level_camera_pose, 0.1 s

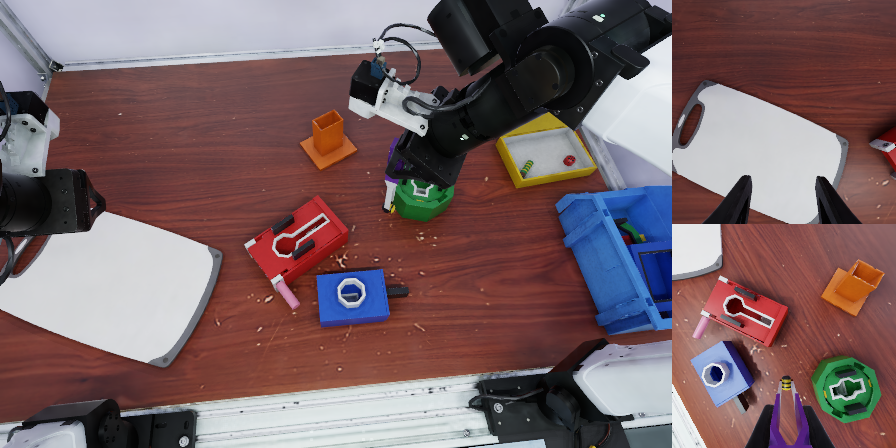R 80 403 285, -44 88 18, 43 3 90, 18. L -319 420 233, -4 88 47, 100 -1 9, 47. Camera 617, 0 90 44, 100 0 0
R520601321456588518543503590018 L420605308496588547600499509047

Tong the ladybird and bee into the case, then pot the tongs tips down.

R533600336466588532569500572014 L420605308496588547600499509048
